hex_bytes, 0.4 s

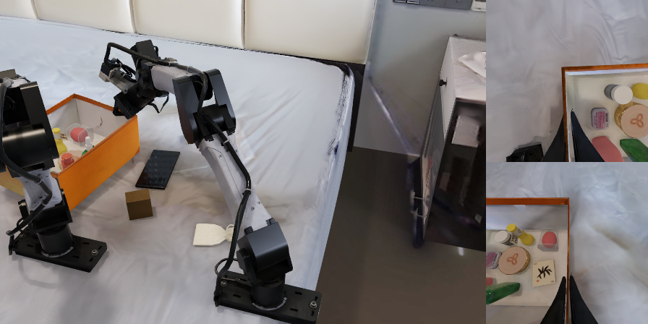R -338 667 1129, -70 63 33, 44 1 90, 4. L -540 682 913, -42 88 20, 45 1 89, 4. Camera 787, 0 60 80, 100 1 0

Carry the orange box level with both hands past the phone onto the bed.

7C48008317FB7E380DFFF7DB7FE8357FE7FC811FFF
